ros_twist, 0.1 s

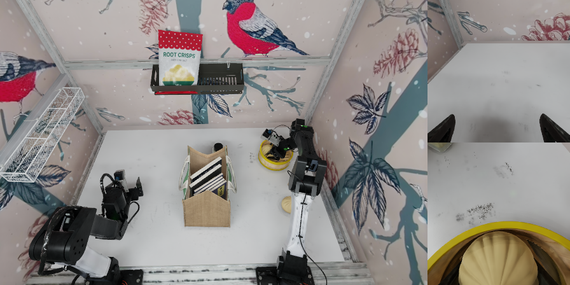R 538 -340 43, 27 57 -78, 89 -45 -2, 62. L 363 318 88, 95 17 -28, 15 -99 -8, 93. Camera -121 -58 912, 64 -1 -77, -2 -100 -1

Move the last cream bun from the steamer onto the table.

right_twist: {linear: {x: -0.001, y: -0.001, z: 0.159}, angular: {x: -0.07, y: -0.22, z: 0.00}}
right_gripper: {position: 0.057}
left_twist: {linear: {x: 0.000, y: 0.000, z: 0.000}, angular: {x: 0.00, y: 0.00, z: 0.00}}
left_gripper: {position: 0.093}
